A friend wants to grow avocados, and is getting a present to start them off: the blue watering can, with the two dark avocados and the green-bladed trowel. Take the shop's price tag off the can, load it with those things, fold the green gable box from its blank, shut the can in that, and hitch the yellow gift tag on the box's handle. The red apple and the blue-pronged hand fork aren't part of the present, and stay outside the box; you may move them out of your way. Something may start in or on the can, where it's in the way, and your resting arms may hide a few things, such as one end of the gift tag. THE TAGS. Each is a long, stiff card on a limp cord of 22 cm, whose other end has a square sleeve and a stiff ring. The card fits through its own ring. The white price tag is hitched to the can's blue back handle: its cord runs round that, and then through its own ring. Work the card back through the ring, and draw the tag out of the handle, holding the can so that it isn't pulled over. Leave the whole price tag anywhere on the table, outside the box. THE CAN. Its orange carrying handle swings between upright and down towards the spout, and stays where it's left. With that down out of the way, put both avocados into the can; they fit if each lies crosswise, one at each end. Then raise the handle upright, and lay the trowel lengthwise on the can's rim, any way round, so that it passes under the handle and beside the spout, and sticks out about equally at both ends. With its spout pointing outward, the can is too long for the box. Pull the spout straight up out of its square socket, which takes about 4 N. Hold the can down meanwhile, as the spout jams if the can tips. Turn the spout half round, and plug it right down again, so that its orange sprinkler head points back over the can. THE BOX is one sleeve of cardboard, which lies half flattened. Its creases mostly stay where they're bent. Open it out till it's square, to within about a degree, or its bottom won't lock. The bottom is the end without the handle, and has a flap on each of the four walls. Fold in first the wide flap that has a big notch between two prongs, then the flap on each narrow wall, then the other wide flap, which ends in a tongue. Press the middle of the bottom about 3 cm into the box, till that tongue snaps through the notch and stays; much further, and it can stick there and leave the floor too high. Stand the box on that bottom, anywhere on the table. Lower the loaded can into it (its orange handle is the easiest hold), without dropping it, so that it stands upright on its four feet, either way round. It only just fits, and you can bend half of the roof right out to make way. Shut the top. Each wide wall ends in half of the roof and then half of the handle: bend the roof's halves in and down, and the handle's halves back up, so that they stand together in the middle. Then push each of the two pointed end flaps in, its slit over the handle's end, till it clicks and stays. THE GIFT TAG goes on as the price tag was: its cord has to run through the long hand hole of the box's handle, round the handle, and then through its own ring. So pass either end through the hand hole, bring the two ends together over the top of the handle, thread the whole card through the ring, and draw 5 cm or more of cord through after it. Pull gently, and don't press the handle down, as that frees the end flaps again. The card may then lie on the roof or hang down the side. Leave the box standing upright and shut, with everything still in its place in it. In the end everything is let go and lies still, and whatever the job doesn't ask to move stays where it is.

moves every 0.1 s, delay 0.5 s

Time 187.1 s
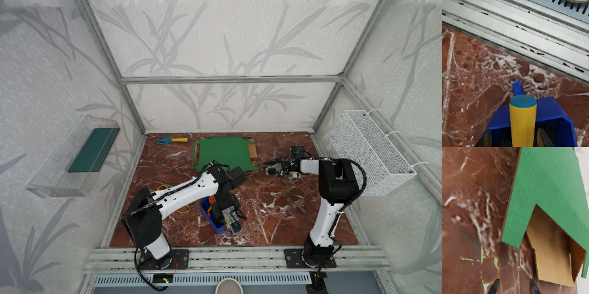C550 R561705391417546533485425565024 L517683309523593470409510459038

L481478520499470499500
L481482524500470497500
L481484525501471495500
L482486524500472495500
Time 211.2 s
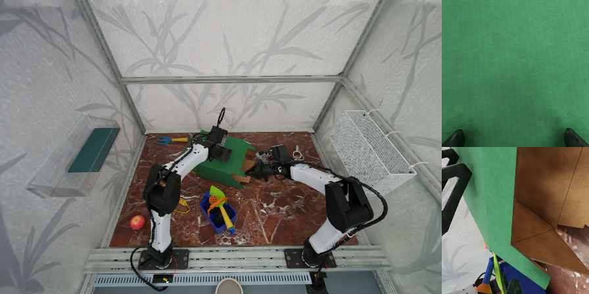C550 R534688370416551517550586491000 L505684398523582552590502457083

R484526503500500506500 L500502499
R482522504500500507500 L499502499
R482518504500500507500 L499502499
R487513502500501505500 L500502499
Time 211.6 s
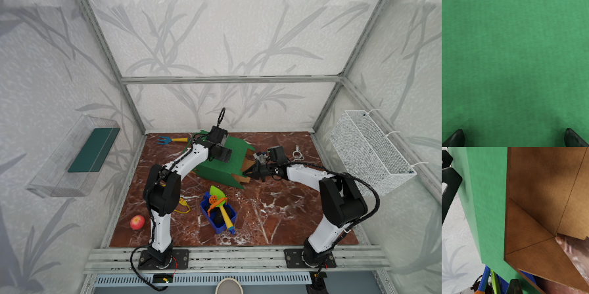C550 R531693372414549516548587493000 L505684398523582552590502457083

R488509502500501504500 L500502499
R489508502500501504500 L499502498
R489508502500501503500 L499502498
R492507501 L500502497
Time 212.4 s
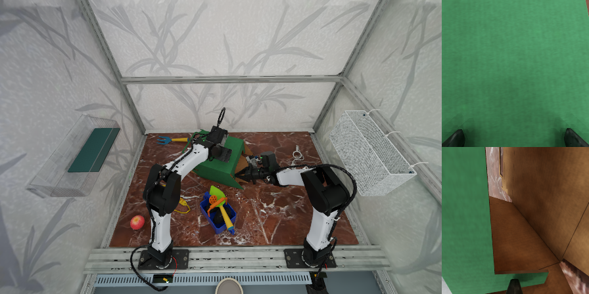C550 R522701375409539516538592494000 L505684398523582553591502458083

R493504503 L500502497
R495503503 L500502497
R497501503 L500502497
R497501503 L500502497
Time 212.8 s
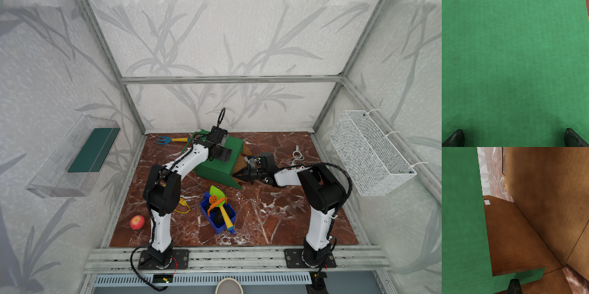C550 R520701375408537516536593494000 L505684399523582553591502458083

R498501503 L500502497
R498501503 L499502497
R498501503 L500502497
R498501503 L500502497
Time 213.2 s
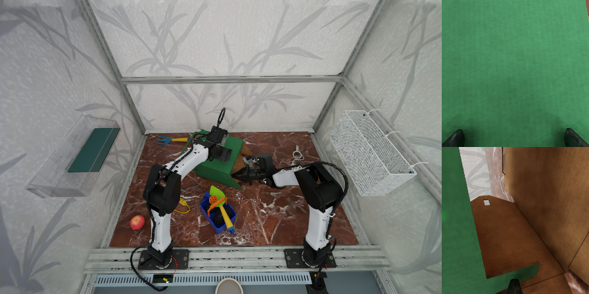C550 R518703375408535516535593493000 L505684399523582553591502458083

R498501503 L499502497
R498501503 L499502497
R498501503 L499502497
R498501503 L499502497
R498501503 L499502497
R499501503 L499502497
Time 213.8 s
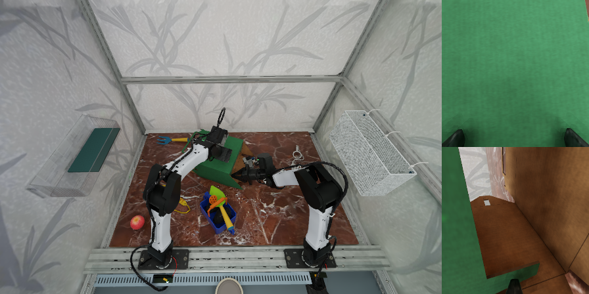C550 R518703375408535516534594493000 L505684399523582553591502458083

R499501503 L499502497
R499500502 L499502497
R499501502 L499502497
R499501502 L499502497
R499501502 L499502497
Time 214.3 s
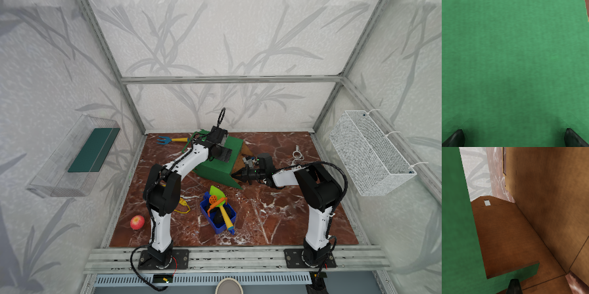C550 R518703375408535516534594493000 L505684399523582553591502458083

R499501502 L499502497
R511498498501503499500 L499502497
R523496493501505499500 L499502497
R535494489500508498500 L499502497
R542488487501509498500 L500502497
R541484488502510498500 L500502497
R537487483502510497500 L499502497
R521495474500509497500 L499502497
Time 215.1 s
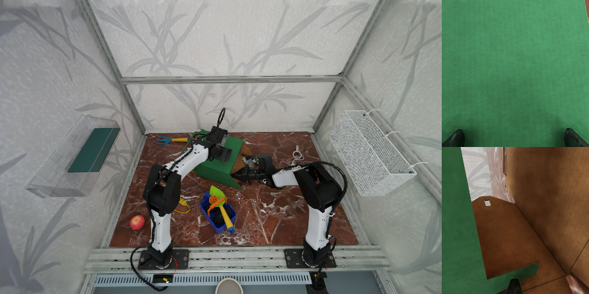C550 R518703374408535516535594493000 L505684399523582553591502458083

R507501469499508497500 L499502497
R498502469499508498500 L500502497
R492500468499508500500 L500502497
R490504483500508500500 L499502497
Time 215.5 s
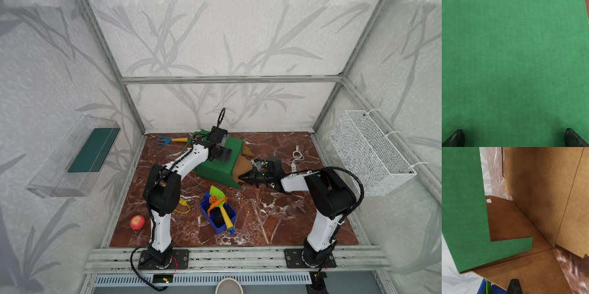C550 R528700371409535523534594491000 L505684399523582553591502458083

R489508497501508501500 L500502497
R488514511502507501500 L499502497
R488521514501506500500 L499502497
R494514512501505500500 L499502497
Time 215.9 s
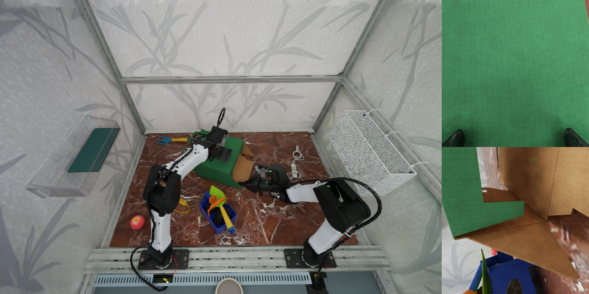C550 R529700360412538527537592488000 L505684399523581553591502458083

R498501511503504501500 L500502497
R503491518504502502500 L500502497
R505493524503499501500 L499502497
R507497529502497500500 L499502497
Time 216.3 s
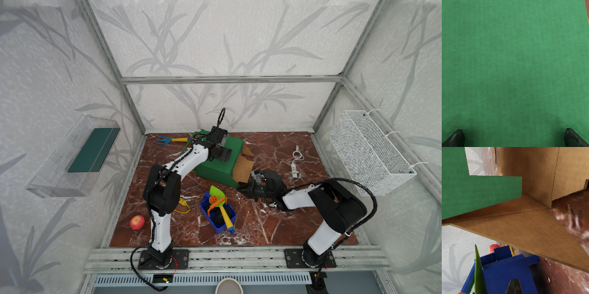C550 R524704356413538529536592487000 L505684399523581553591502458083

R511503527500495499500 L499502497
R509507523498495498500 L500502497
R505507520498496498500 L500502497
R504507514498498498500 L500502497
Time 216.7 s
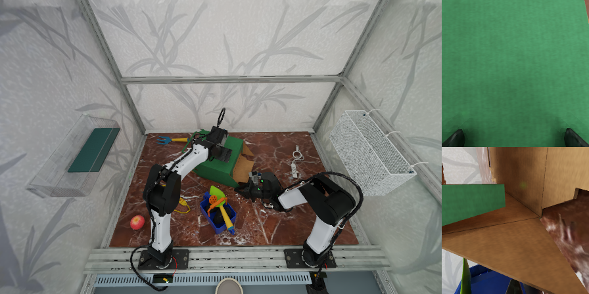C550 R521706359413538531536593487000 L505684399523581553591502458083

R502506512498499498500 L500502497
R501506511 L499502497
R500505513 L500502497
R501505512 L500501498
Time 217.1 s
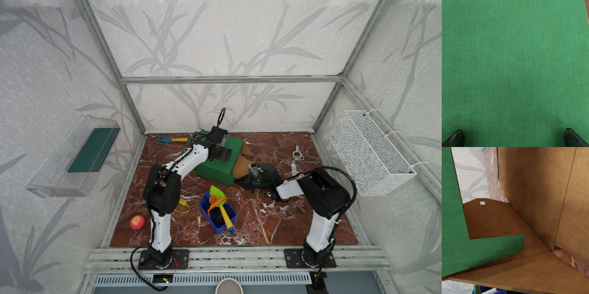C550 R522704369411536529534593490000 L505684399523581553591502458083

R501505511 L500501498
R500504510 L500501498
R499503510 L500501498
R499502511500502498500 L500501498
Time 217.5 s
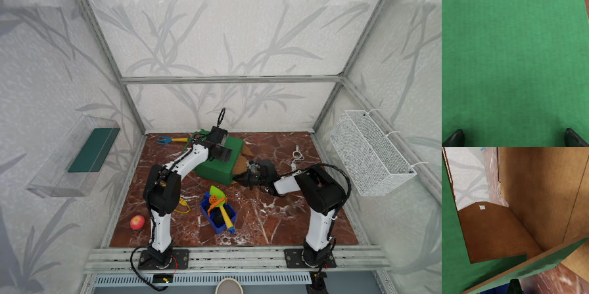C550 R520705373411536526535593490000 L505684399523581553591502458083

R499501509 L500501498
R500501507 L500501498
R501501504 L500501498
R501501504 L500501498
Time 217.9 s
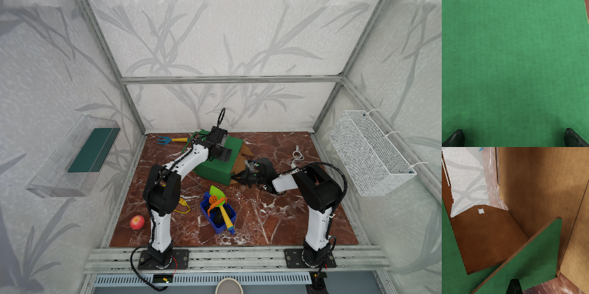C550 R518706375411537526535593490000 L505684399523581553591502458083

R501501504 L500501498
R501501504 L500501498
R501501504 L500501498
R501501504
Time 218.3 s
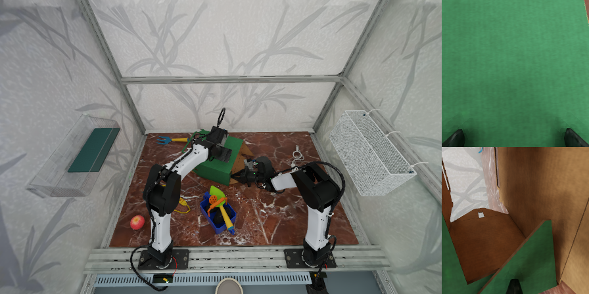C550 R518706376411537526535593489000 L505684399523581553591502458083

R501501504
R501501502
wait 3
R513497498 L500501500
R524494497 L500502500
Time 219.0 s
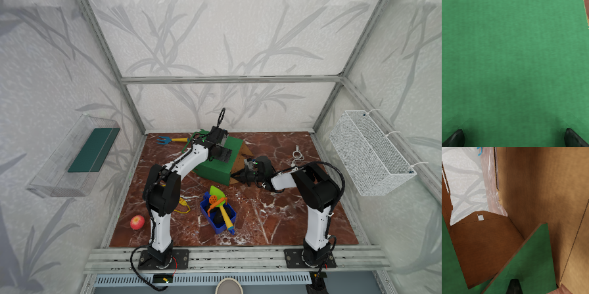C550 R518706377411538527536593489000 L505684398523582553590502457083

R535491496
R542486493 L500502500
R541484502 L501502500
R536486510500497501500 L501502501
R525491508499496501500 L500502501
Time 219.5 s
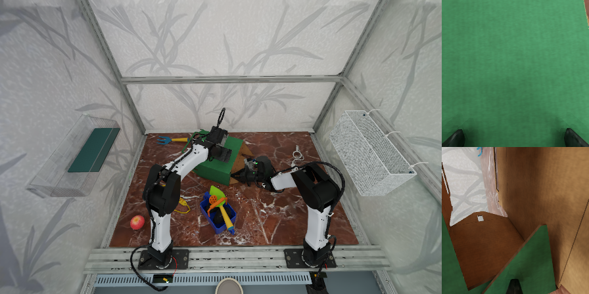C550 R518706378412538527537592489000 L505684398523582553590502457083

R520492515499496501500 L500502501
R519496518497495501500 L501502501
R518500519496496501500 L501502501
R522503522495497501500 L500502501
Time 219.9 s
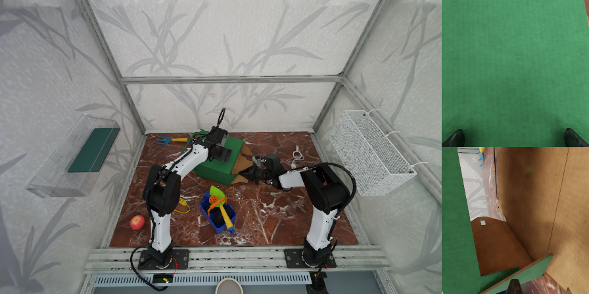C550 R530704381413539531537592489000 L505684398523582553590502457083

R523504521494497501500 L501502501
R519504517494496502500
R520502519495496502500 L500502501
R521502520494496502500 L500502501
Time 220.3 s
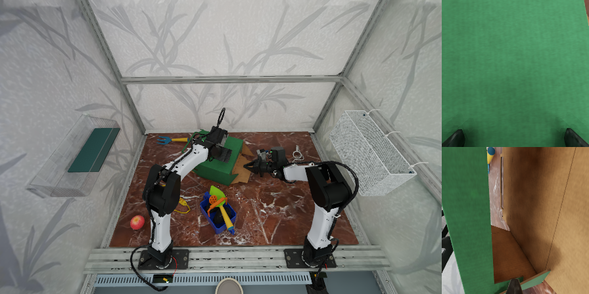C550 R536699390413538531537592493000 L505684398523582553590502457083

R518502514494496502500 L501502501
R519502516494497502500 L501502501
R520503516494497502500 L500502501
R519503522494499503500 L500502501
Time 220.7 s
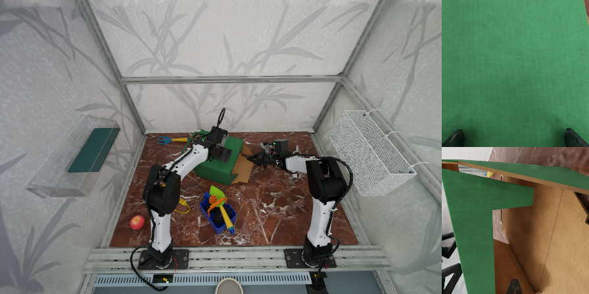C550 R542699401413538532538592493000 L505684398523582553590502457083

R519504523494501503500 L501502501
R518505522493502503500 L501502501
R515505523493502503500 L500502501
R506511518493502504500 L500502501
